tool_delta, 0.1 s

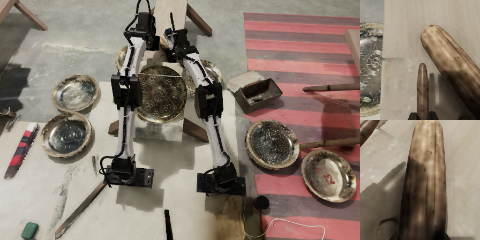R -42 823 809, -40 66 63, 87 5 50, 33. L -124 787 829, 12 78 62, 99 -3 -15, 10. Camera 1106, 2 89 46, 100 -2 0

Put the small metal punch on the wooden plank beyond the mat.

R500529508491503503467 L471497512502488499490
